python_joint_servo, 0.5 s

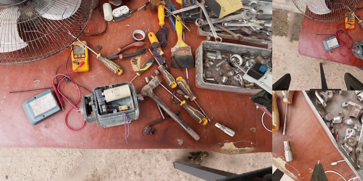R joints -14 75 53 -57 -9 -53, 247 -344 109, 22 11 -97, 64 -77 6, 2. L joints 13 77 97 -84 6 12, 272 358 306, 44 1 -90, 1 -100 0, 92. Camera 191 70 573, 28 -15 -95, -18 -98 10
right.servo_j([-0.246, 1.312, 0.925, -0.992, -0.161, -0.931])
right.gripper.move(0.002)
left.servo_j([0.233, 1.345, 1.699, -1.472, 0.099, 0.207])
left.gripper.move(0.092)

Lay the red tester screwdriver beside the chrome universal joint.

right.servo_j([-0.340, 1.205, 0.656, -0.822, -0.193, -1.120])
right.gripper.move(0.000)
